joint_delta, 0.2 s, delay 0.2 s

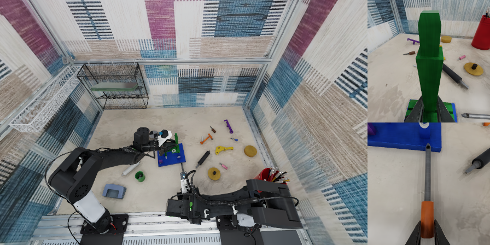R joints 83 85 35 -28 43 66, 141 -73 39, 69 8 -72, 19 -98 7, 16. L joints -29 103 49 32 45 18, 340 -16 132, 24 -93 -28, -97 -24 -1, 16. Camera -45 -60 794, 62 -1 -78, -3 -100 -1

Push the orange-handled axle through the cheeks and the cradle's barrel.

R492501519519508507484 L500500500500500500484
